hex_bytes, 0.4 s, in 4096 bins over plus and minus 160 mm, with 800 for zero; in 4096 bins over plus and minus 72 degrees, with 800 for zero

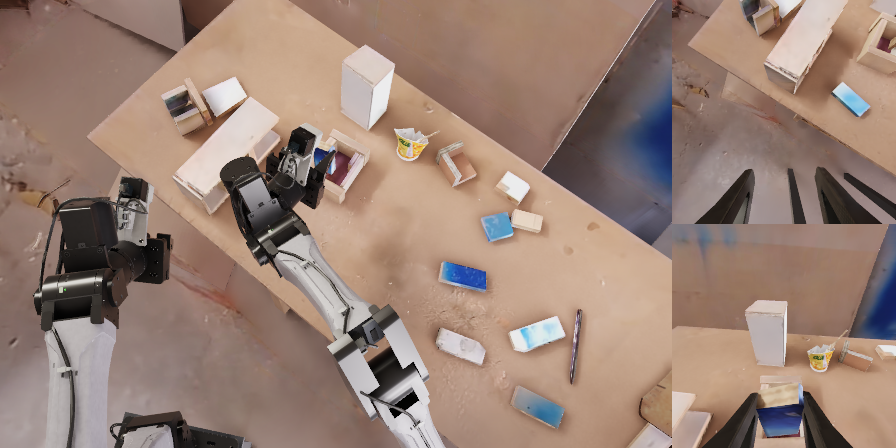R -26 890 473, 53 24 81, 84 0 -55, 36. L -285 855 295, 7 83 56, 99 0 -12, 52. Camera 1060, 0 93 36, 100 0 0

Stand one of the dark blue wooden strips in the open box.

77C80B8D27F381582BBAD8008008008008008006C3
